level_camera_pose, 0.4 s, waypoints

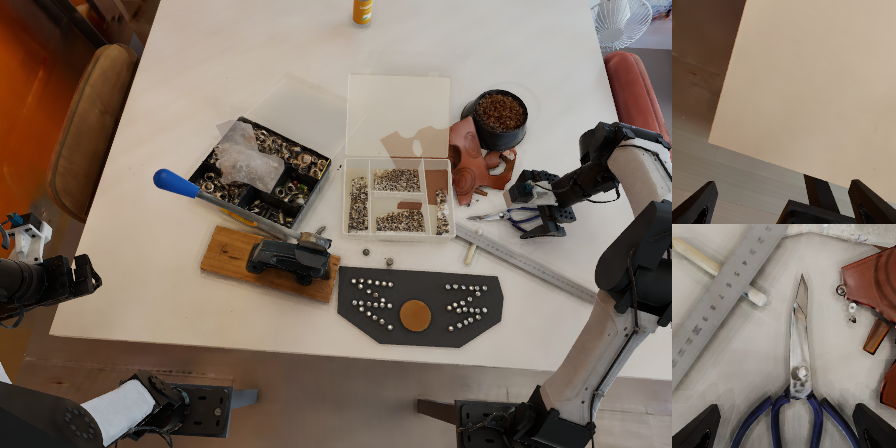R 397 752 330, -46 89 -7, -12 1 99, 95. L -448 659 145, -3 99 12, 95 -1 32, 94. Camera 779, 1 93 38, 100 -1 0
R599688333454589493488501599095 L388665286497599512595499532094

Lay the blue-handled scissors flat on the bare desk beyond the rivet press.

R599692334453588495491501600095 L388665286497599512595499532095
